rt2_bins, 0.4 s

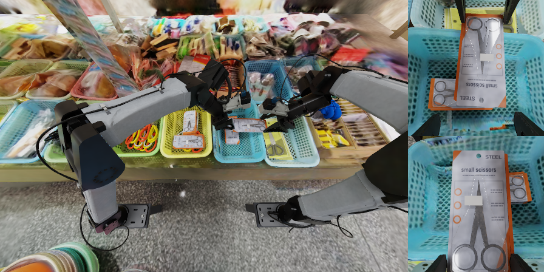R 329 -262 150, 4 58 -82, 100 -4 1, 63. L 339 -118 169, 2 -66 -75, -100 -2 -1, 76. Camera 54 -11 575, 46 0 -89, -1 -100 -1

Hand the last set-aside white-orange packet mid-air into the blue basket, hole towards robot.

0 128 128 128 128 129 127 101 129 128 129 127 128 128 46
